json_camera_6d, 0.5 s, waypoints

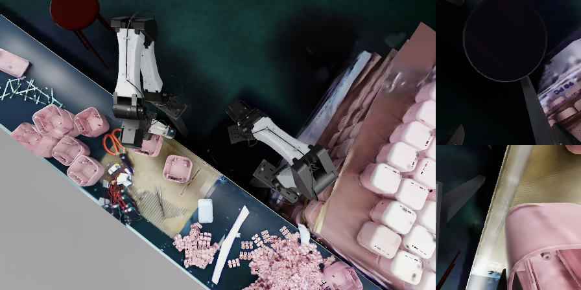R -268 -57 912, -5 18 98, -28 94 -19, 3. L 108 -41 966, 0 13 99, 98 -20 3, 82. Camera 1728, 0 -16 -99
{"right": {"position": [-0.268, -0.057, 0.912], "rotation": [0.958, 0.287, -0.003, -0.282, 0.940, -0.191], "gripper": 0.003}, "left": {"position": [0.108, -0.041, 0.966], "rotation": [-0.202, -0.971, 0.131, 0.979, -0.200, 0.031], "gripper": 0.082}}

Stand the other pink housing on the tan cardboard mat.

{"right": {"position": [-0.269, -0.036, 0.941], "rotation": [0.973, 0.229, -0.033, -0.231, 0.945, -0.230], "gripper": 0.000}, "left": {"position": [0.179, -0.091, 1.091], "rotation": [0.428, -0.871, 0.242, 0.902, 0.431, -0.044], "gripper": 0.080}}
